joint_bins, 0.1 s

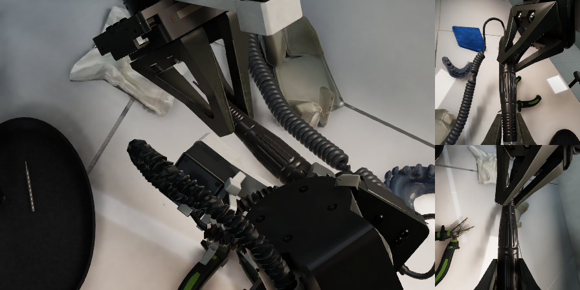R joints 64 78 34 0 23 -32, 211 -27 105, 64 43 -64, 76 -22 61, 23. L joints -23 116 74 -62 62 84, 239 49 98, -45 -77 -45, -89 32 34, 15. Camera -24 -77 753, 34 17 -93, 47 -88 1

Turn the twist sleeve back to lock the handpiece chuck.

121 129 132 121 114 133 0 128 128 129 127 128 129 0
